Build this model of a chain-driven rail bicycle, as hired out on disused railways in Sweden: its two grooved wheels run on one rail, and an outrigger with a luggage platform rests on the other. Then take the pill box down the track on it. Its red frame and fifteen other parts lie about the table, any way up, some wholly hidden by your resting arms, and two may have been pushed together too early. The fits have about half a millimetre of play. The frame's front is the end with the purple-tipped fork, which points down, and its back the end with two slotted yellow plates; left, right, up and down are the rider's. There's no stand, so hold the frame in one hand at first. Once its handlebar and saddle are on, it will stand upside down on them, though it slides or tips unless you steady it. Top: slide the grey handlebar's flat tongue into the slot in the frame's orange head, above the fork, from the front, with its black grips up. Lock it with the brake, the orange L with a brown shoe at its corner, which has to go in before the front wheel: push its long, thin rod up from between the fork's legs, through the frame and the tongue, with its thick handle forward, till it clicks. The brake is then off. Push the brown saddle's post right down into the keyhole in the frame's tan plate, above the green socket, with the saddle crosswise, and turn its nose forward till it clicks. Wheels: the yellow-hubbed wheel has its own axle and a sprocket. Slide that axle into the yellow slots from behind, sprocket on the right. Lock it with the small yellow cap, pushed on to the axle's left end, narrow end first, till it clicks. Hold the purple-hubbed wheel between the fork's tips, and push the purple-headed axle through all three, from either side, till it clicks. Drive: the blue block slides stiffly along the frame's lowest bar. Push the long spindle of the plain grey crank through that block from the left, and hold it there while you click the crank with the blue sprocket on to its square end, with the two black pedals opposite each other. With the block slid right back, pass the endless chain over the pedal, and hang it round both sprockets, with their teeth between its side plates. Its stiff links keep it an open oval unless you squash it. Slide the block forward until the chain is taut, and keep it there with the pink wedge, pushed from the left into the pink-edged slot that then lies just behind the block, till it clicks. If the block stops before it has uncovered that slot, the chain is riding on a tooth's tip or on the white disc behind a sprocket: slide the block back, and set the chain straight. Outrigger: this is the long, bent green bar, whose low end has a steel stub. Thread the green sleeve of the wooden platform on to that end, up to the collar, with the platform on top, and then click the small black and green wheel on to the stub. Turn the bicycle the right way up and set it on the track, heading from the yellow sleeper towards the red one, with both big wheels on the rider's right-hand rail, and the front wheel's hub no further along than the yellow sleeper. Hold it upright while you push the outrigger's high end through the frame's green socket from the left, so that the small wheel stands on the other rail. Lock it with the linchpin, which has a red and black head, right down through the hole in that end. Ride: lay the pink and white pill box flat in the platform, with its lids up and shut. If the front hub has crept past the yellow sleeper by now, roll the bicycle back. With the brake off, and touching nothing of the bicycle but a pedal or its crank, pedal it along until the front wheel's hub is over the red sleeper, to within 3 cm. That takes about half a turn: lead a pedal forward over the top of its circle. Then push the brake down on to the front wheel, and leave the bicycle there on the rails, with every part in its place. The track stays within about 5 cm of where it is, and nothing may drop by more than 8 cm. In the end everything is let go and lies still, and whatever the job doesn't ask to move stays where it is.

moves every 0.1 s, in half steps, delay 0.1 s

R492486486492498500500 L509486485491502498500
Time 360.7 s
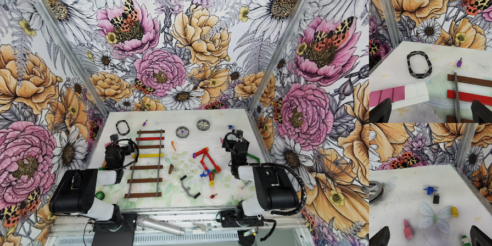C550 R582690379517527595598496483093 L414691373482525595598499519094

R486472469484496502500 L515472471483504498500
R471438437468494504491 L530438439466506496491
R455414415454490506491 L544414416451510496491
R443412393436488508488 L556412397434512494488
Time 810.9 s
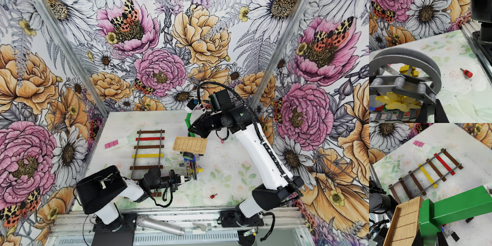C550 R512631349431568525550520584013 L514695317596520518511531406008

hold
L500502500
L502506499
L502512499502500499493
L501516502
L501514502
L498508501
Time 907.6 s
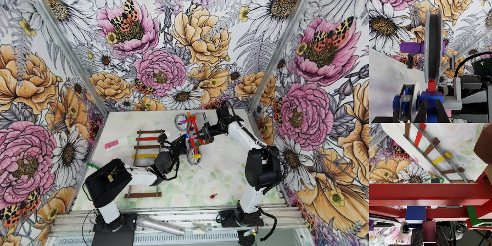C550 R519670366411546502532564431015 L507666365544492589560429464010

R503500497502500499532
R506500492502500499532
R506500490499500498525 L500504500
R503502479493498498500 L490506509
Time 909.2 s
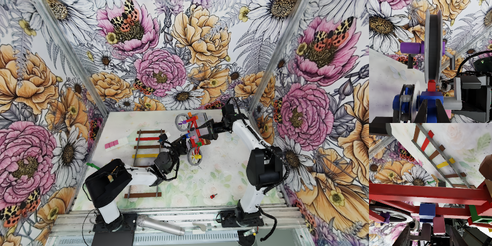C550 R526666370412546508531570435045 L508666364546491589559429462010

R503494456497478497500 L498504499501498510491
R495504458491484498500 L491502498503496518491
R495506466487490499500 L478498493510492537491
R495506472487492499500 L466492490516490554491
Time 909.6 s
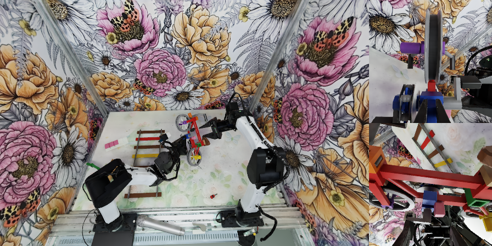C550 R529664369412548506536572441045 L508667364546494589563432463010

R493506475487494499500 L453484487521488567491
R494506477488494501500 L448482489524486576491
R494504479488496501500 L445490485524486585491
R494502483490496501500 L442502484522486593491
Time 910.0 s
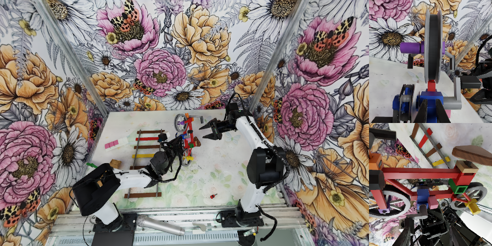C550 R529664367413549503537571441045 L501665362543498590581457461010

R495498487492498502500 L442512482521486598491
R496496491 L439518481520488602491
R498496494 L444522477517492605491
R499496498 L448524474515494606491
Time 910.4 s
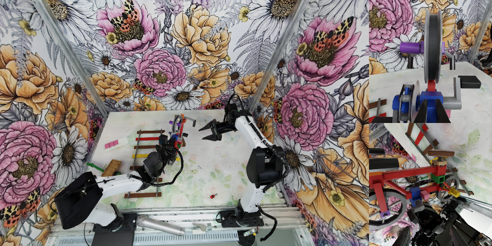C550 R528665365413549501538569439045 L493663359537504593593498463010

R499496498 L473520466513502604491
L495520456509510605491
L514520443505518606491
L530514432501526607491
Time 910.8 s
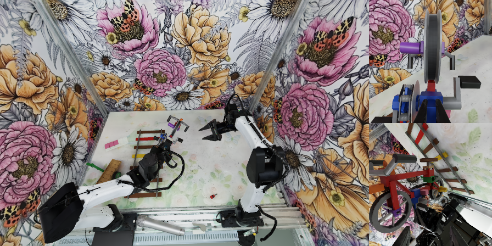C550 R528665365412548500538569439045 L488664354534514593583542463010

L528500426504530604491
L518490425508532601491
L505498416509534599491
L499510409509538599491
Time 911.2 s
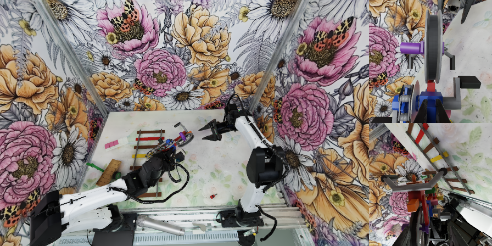C550 R528664365412548500538569439045 L494662341542528586549573452010

L494522398509542599491
L490528391509546597491
L476528393512548594491
L463526396516550593491
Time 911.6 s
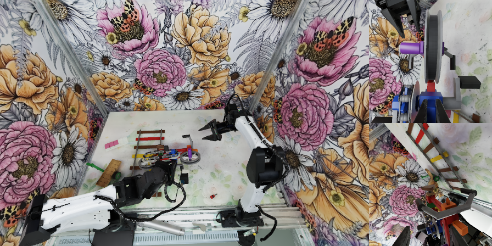C550 R528664365412548500538569439045 L497663323550543575504585448010

L459520436514532571491
L462516475513514550491
L469512502511502534491
L473508509511496526491
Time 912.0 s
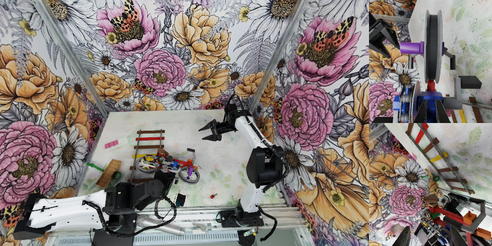C550 R528665365412548500538569438045 L496665311553553566473584454010

L480502509509496520491
L482498511508494516491
L485498512507494513491
L490502509507494511491
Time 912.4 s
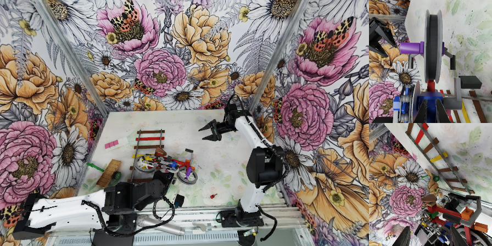C550 R528665365412548500538569438045 L494665312550555567468584456010

L493506506504496507491
L497508503502498506491
hold
hold
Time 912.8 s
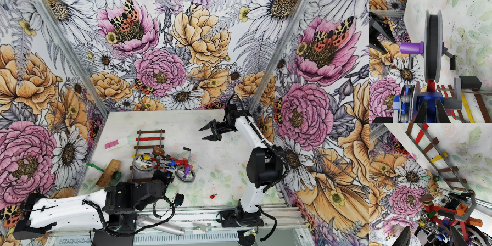C550 R528665365412548500538569438045 L492665313546555569465583457010

hold
L490502470503518518491
L476504440508534537491
L470504431509540541491
L464502441510536537491
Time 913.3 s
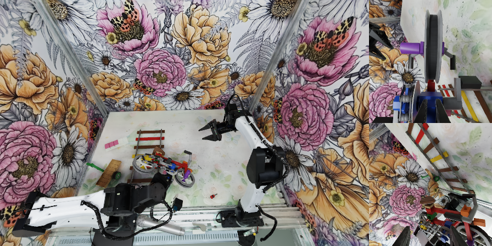C550 R528664365412548500537569438045 L492666308547558566453580462010

L468504471507520525491
L476506488505508517491
L483506498501502512491
L489504499502502506491
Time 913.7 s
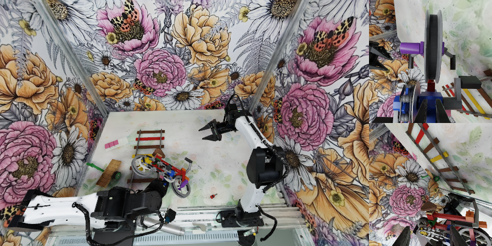C550 R528664365412548500537569438045 L489666302548562562441575471010

L492502500
L494504500
L494504500
L494502500
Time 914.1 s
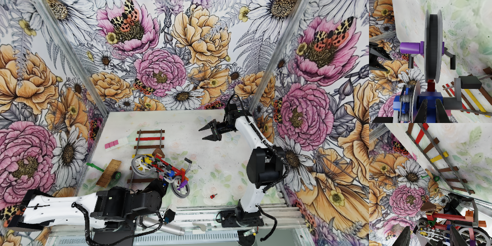C550 R528664365412548500537569438045 L488666302547562562439574472010

L494502500
L496502499
L498504501
L500506500
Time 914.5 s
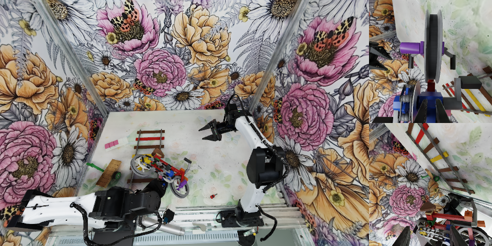C550 R528664365412548500537569438045 L488665302548562562439574472010

L500506500
L500506500
L500506500
L500506500
L500506500
L500504500
R478498487519482495500
R456496472537464490500
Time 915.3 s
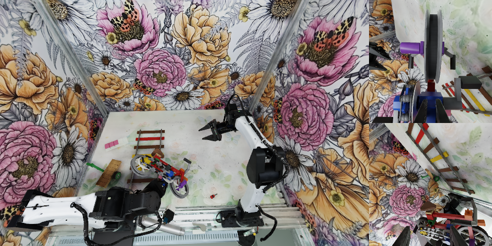C550 R528664365412548500538570439045 L487666302547563562439574472010

R436494459555448488494
R430492454566440485494
R437494455573438485494
R442494453575436487500
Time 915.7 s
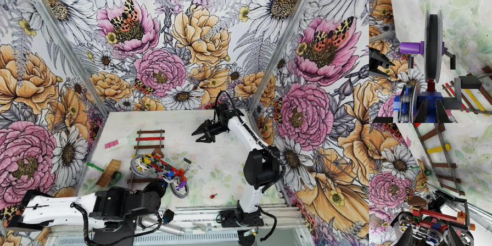C550 R517664358415552490552579466040 L487666302547563562439574472010

R446492452576434491500
R446490450577434493500
R450490449577434494494
R453490448575432495494
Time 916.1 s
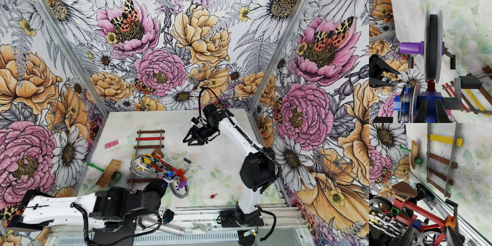C550 R507663350421559481557581512037 L487666302547563562439574472010

R458488449574432497495
R460488450572432500500
R464498449570432500500
R464504447568432501500
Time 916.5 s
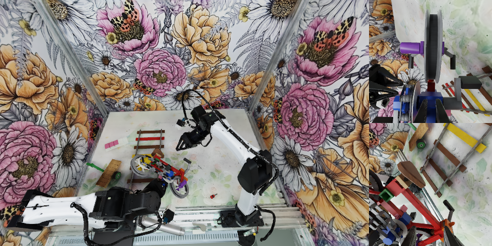C550 R498662340428565475545570555031 L487666302547563562439574472010

R467514451567434503500
R470524454563438504500
R480528470553450505500
R487530483542462502500
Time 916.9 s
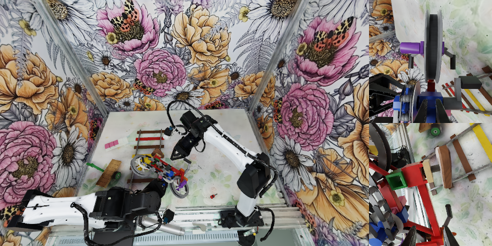C550 R492663330436571471520552583031 L487666302547563562439574472010

R492522500529478501500
R496512507521488501500
R498508509514494498500
R500506506510496499500
